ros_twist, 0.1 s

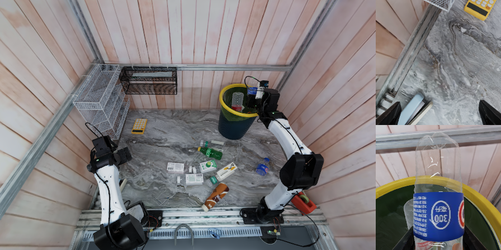R 545 -305 321, 95 -3 -31, -6 -100 -6, 50. L 243 428 181, 48 23 -85, 45 -89 2, 90. Camera -110 87 895, 62 -2 -78, -3 -100 1

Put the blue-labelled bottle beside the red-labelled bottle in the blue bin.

right_twist: {linear: {x: 0.001, y: 0.008, z: -0.032}, angular: {x: 0.03, y: -0.02, z: 0.03}}
right_gripper: {position: 0.009}
left_twist: {linear: {x: 0.000, y: 0.000, z: 0.000}, angular: {x: 0.00, y: 0.00, z: 0.00}}
left_gripper: {position: 0.091}
